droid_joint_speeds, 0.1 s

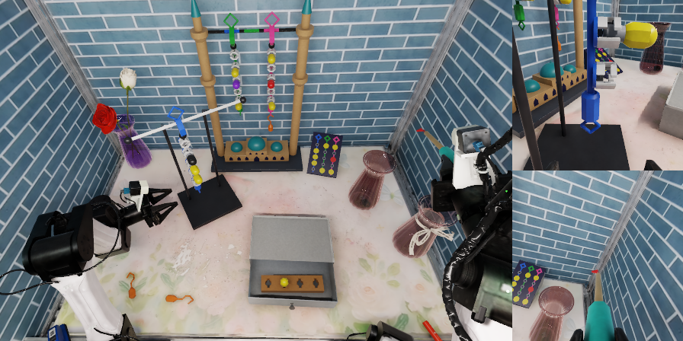R joints -26 48 80 -40 -14 -24, 245 -380 475, 97 -20 -14, -14 -92 37, 20. L joints 17 115 41 75 77 -2, 398 254 150, 49 -87 0, -87 -49 2, 55. Camera -89 -39 847, 65 3 -76, 1 -100 -3

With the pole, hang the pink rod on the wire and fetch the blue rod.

[-0.28, -0.07, 0.08, -0.30, 0.06, 0.51, 1.00, 0.00, 0.00, 0.00, 0.00, 0.00, 0.00, 0.41]
